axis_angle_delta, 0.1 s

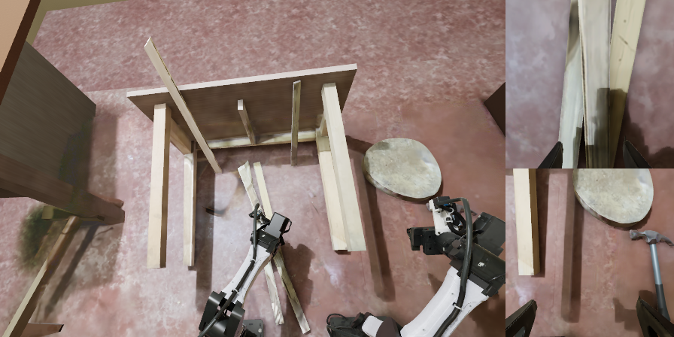R 272 -391 312, 48 -1 -87, 0 -100 1, 92. L 313 79 72, 23 9 -97, 32 -95 -1, 49. Camera 142 -3 1150, 40 11 -91, -3 -99 -14

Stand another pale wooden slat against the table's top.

right position: 0.0 0.0 0.0; rotation: -0.40 -0.90 0.14 0.1
left position: -0.2 -0.4 -0.7; rotation: -0.31 0.95 0.09 0.7; gripper: 4.9
